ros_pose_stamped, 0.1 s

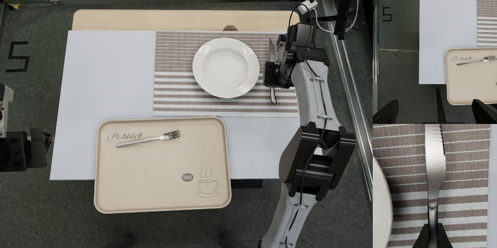R 522 -311 39, 26 -2 -96, -8 -100 0, 13. L 271 275 302, 46 -1 -89, 1 -100 2, 92. Camera 138 -23 832, 29 -2 -96, -1 -100 2
right_pose: {position: {x: 0.5215, y: -0.3106, z: 0.0392}, orientation: {x: 0.990, y: -0.038, z: 0.132, w: 0.005}}
right_gripper: {position: 0.0125}
left_pose: {position: {x: 0.2707, y: 0.2751, z: 0.3019}, orientation: {x: 0.972, y: 0.005, z: 0.237, w: 0.007}}
left_gripper: {position: 0.0922}

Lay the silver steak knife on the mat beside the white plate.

right_pose: {position: {x: 0.5113, y: -0.3078, z: 0.0192}, orientation: {x: 0.993, y: -0.038, z: 0.112, w: 0.000}}
right_gripper: {position: 0.0000}
left_pose: {position: {x: 0.2707, y: 0.2750, z: 0.3020}, orientation: {x: 0.972, y: 0.005, z: 0.237, w: 0.007}}
